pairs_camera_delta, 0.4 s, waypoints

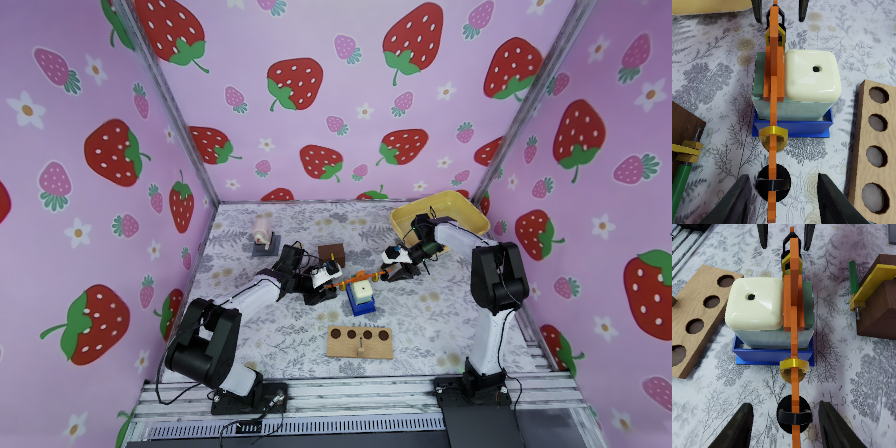R 172 160 917, -74 58 35, -28 -73 62, 47. L -18 205 882, 74 28 62, 26 73 -63, 47. Camera 911, 0 -64 -77

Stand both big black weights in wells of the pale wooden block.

R: position x=-4 y=-2 z=+6 rotation rx=+1.2 ry=+0.5 rz=+1.5 grip=-1 | L: position x=+3 y=-5 z=+8 rotation rx=+1.3 ry=-1.5 rz=-1.0 grip=-1
